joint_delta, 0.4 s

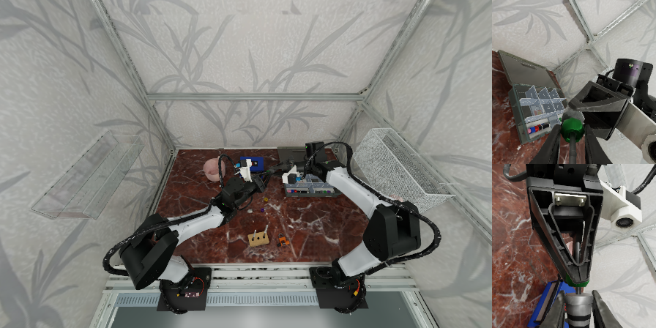R joints 14 97 77 -22 -67 -98, 358 -58 257, 7 96 -26, 53 18 83, 24. L joints -43 88 46 42 6 -50, 340 -33 258, 66 -75 -1, -47 -42 78, 22. Camera -45 55 798, 63 1 -77, 0 -100 -1

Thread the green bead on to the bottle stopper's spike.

R500500500500500500476 L514431446484517500516
